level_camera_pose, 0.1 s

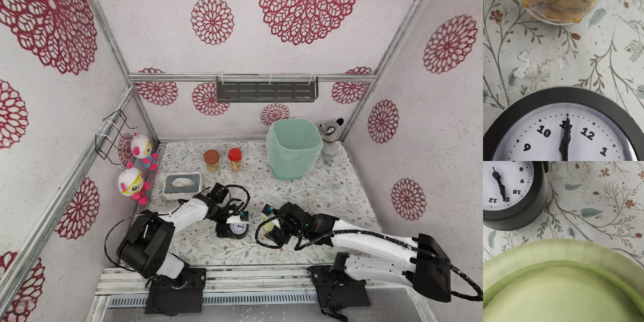R 129 789 300, -49 81 32, 54 -1 84, 79. L -16 837 320, 59 80 -9, -15 0 -99, 88. Camera 901, 0 78 63, 100 -1 0
R532697325451581532554499584079 L496709330559580491485500401088

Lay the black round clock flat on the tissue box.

R529690327445575536554500584037 L497706329562578490484500401048
